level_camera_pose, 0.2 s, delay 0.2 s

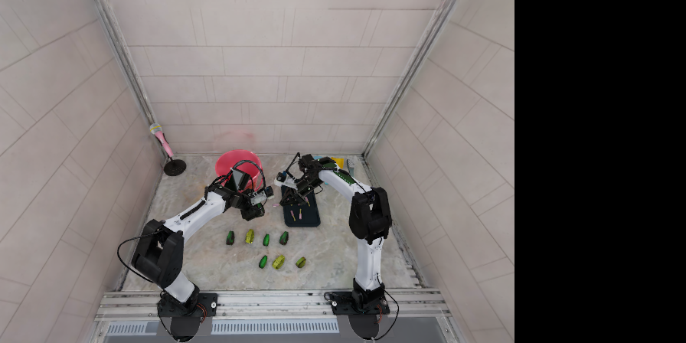R 111 753 466, -72 64 -26, -2 -39 -92, 5. L 11 750 441, 58 78 24, -27 -9 96, 61. Camera 892, 0 76 65, 100 0 0
R528688367428564474498461408005 L503688360558578524473491596061

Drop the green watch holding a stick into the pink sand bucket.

R524686367426560470506462408000 L504687363559576527473487595050
